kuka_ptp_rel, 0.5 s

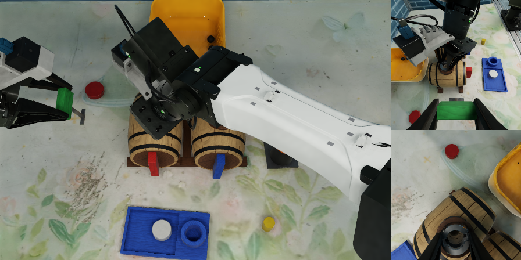R joints 47 120 103 -42 0 0, 361 79 130, 35 37 -86, 73 -69 0, 35. L joints 7 100 88 -82 56 100, 320 201 229, 6 -83 -55, -100 -1 -8, 44. Camera 11 4 730, 46 0 -89, 0 -100 0

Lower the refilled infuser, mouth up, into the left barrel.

R: PTP_REL {A1 -0.16, A2 0.33, A3 0.68, A4 -0.67, A5 -0.42, A6 -0.06}
R: GRIP(47.8)
L: GRIP(0.0)
